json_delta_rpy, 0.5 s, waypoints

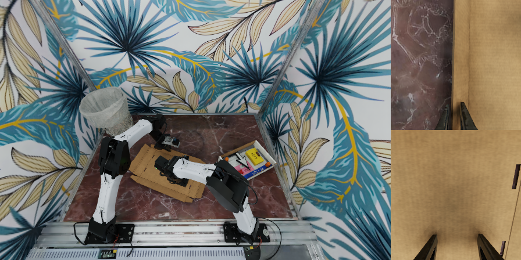R 237 2 17, 19 -8 -98, -35 -94 0, 50. L 416 82 37, -14 -41 -90, -94 34 -1, 11. Camera -38 -64 798, 62 -1 -78, -1 -100 1

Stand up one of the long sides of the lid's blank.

{"right": {"position": {"x": -3.8, "y": -1.7, "z": -11.6}, "rotation": {"roll": -1.0, "pitch": 1.7, "yaw": 0.0}}, "left": {"position": {"x": -12.5, "y": 5.5, "z": -0.5}, "rotation": {"roll": 2.3, "pitch": 3.8, "yaw": -0.4}, "grip": 0.00}}
